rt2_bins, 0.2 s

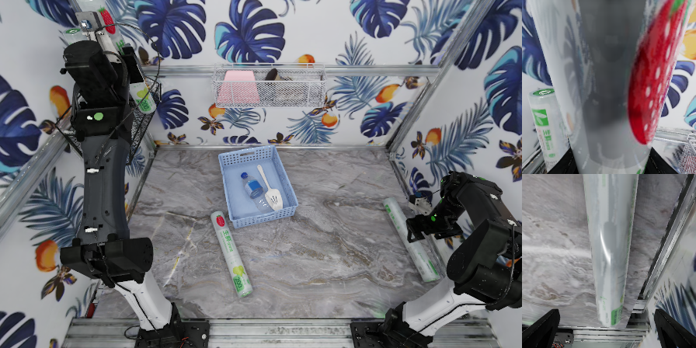R 257 -470 101, -12 -4 -99, 11 -99 3, 90. L 523 400 563, 96 25 13, 25 -97 1, 48. Camera -56 61 808, 63 0 -78, 0 -100 0

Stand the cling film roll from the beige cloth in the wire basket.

0 127 127 109 128 127 129 10 130 148 124 127 129 139 242
